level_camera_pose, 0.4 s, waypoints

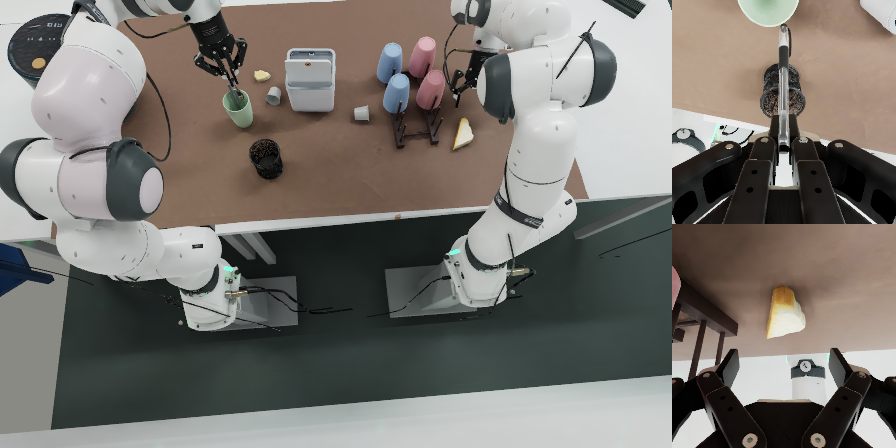R 397 1020 666, -11 71 -70, 99 0 -15, 87. L -263 822 625, 16 94 -29, 92 -3 40, 9. Camera 1098, -1 96 29, 100 1 0
R599755416489571430599500485087 L434706406516594471592497540009

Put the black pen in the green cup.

R599755416489571430599500485088 L430718415515592464592500539000
